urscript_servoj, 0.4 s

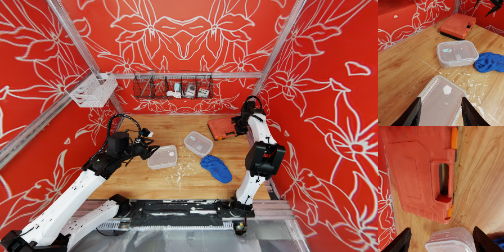R joints -11 111 104 -62 -9 67, 444 -372 165, 38 7 -92, -90 -20 -39, 75. L joints -20 55 51 -28 20 13, 269 134 249, 61 -62 -50, -71 -70 0, 52. Camera -61 -56 790, 65 0 -76, 0 -100 -1
servoj([-0.1907, 1.9330, 1.8157, -1.0896, -0.1559, 1.1685]) # right
rq_move(56) # right
servoj([-0.3499, 0.9558, 0.8854, -0.4913, 0.3558, 0.2340]) # left
rq_move(118) # left

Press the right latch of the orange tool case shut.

servoj([-0.2076, 1.9539, 1.6882, -0.8623, -0.0378, 1.1614]) # right
rq_move(55) # right
rq_move(116) # left
